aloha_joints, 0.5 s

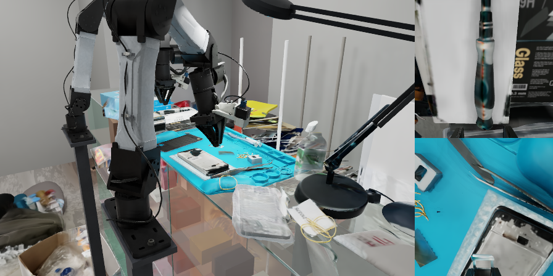R joints 35 100 69 -56 14 96, 284 -159 72, 18 -16 -97, -87 -50 -8, 14. L joints -4 103 78 -66 0 -5, 322 290 88, -2 1 -100, 3 -100 -1, 33. Camera -141 -825 371, 48 81 -34, 86 -51 0
[-0.065, 1.799, 1.361, -1.151, -0.003, -0.095, 0.36, 0.611, 1.740, 1.202, -0.977, 0.239, 1.667, 0.15]

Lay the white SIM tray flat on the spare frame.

[-0.065, 1.799, 1.361, -1.151, -0.003, -0.095, 0.36, 0.662, 1.715, 1.109, -0.938, 0.223, 1.703, 0.12]
